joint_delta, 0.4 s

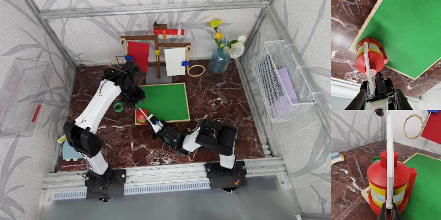R joints 65 109 33 65 21 3, 250 77 111, 72 67 -16, 68 -73 1, 8. L joints -28 102 106 -85 12 -67, 295 105 222, 3 -26 -97, 61 -76 22, 39. Camera -135 4 987, 45 -2 -89, -7 -100 -1

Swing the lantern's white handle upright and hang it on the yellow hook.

R497493500494507500492 L512385412554419638501
